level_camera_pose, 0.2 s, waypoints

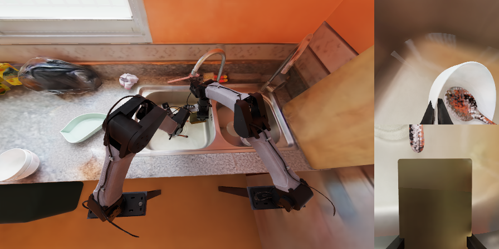R 108 668 384, 6 100 -4, 7 3 100, 57. L -109 663 360, -38 66 65, 89 7 46, 5. Camera 741, 2 90 44, 100 -2 0
R527667346506600496507503600057 L473666340462566565589507546005

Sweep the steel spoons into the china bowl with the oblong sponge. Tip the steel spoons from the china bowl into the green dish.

R525663348505600499507500600016 L472663342460563567588505548000
